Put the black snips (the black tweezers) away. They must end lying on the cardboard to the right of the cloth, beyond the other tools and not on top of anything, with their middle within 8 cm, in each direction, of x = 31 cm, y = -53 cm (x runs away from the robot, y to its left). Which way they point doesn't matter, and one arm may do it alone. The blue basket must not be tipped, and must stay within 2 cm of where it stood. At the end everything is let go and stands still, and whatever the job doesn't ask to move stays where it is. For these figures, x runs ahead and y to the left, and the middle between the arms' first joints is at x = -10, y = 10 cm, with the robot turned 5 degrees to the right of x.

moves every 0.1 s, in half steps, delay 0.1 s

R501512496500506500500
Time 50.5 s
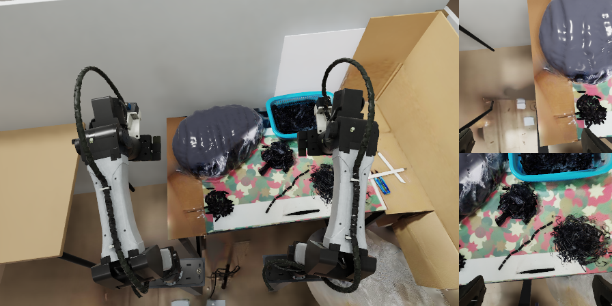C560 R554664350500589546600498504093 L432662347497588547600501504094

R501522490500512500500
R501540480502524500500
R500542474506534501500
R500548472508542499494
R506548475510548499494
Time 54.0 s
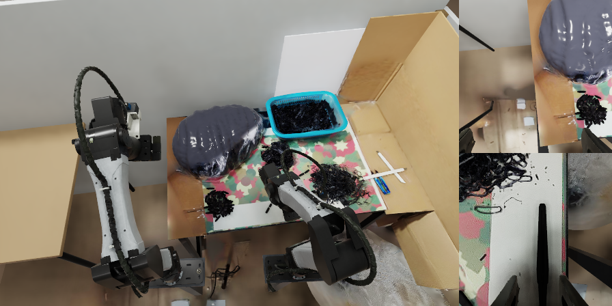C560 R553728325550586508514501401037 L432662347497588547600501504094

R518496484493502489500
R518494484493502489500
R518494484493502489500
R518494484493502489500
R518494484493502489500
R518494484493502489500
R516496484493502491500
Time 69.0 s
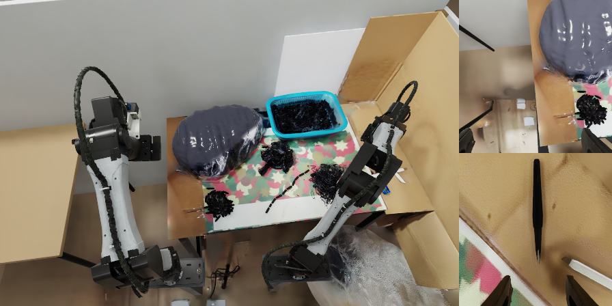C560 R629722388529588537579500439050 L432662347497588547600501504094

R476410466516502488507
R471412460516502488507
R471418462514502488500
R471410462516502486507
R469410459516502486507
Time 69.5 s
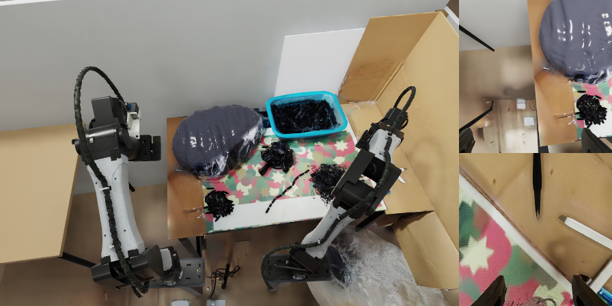C560 R621717378529588537579500439060 L432662347497588547600501504094

R468422457514502488500
R469424459514502488506
R474430466514502488505
R476436468514502490500
R479438475514500490500
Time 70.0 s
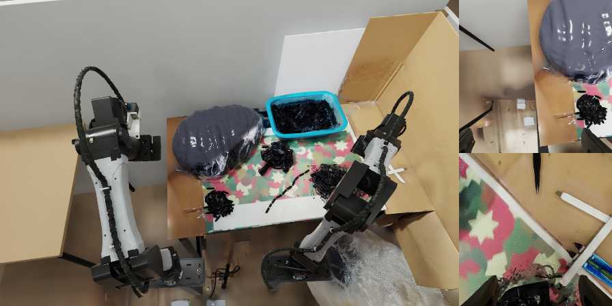C560 R614712369530587538579500439070 L432662347497588547600501504094

R485440480514502490500
R486444482512502489500
R488446484512502489500
R490448484512502489500
R488450484512502489500
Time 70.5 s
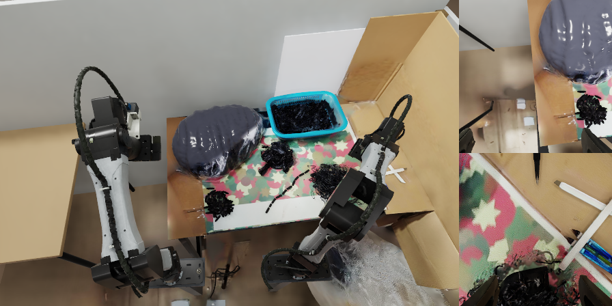C560 R611710365531587539579500439070 L432662347497588547600501504094

R488450484512502489500
R491450489512502489500
R495450493512500489500
R498452498511500491500
R498454498511500491500
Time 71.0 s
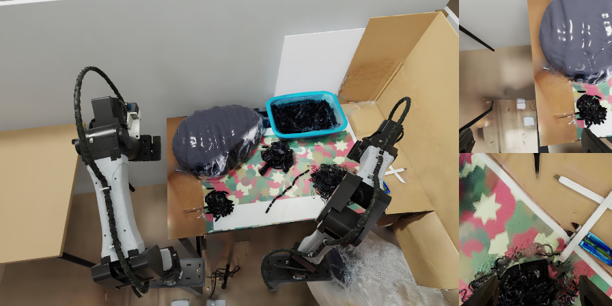C560 R609709363531587539579500439070 L432662347497588547600501504094

R498454498511502491500
R498454498511502491500
R498454498511502491500
R498454498511502491500
R498454498511502491500
R500458498509502491500
R500472500507500493500
R500490500
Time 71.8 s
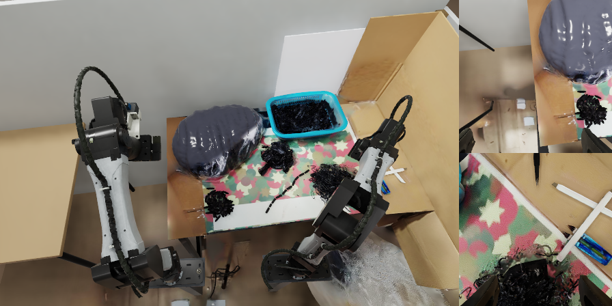C560 R609704363533584543579500439070 L432662347497588547600501504094

hold
R502498502
R503494505
R503494505
R503494505
R503494505
R503494505
R501494504
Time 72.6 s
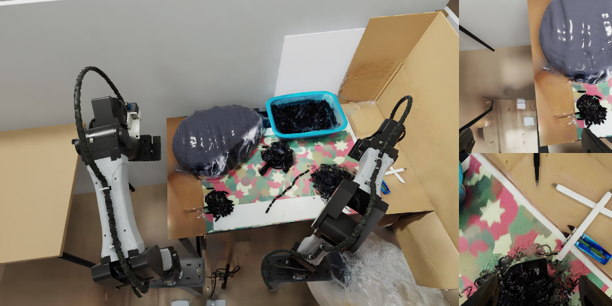C560 R609704362534584543579500439070 L432662347497588547600501504094

R502496502
hold
hold
hold
hold
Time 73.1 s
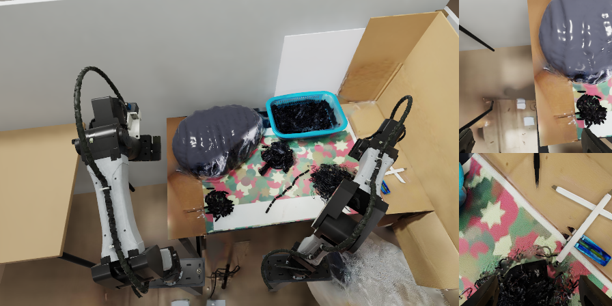C560 R609704363534584543579500439070 L432662347497588547600501504094

hold
hold
hold
hold
hold
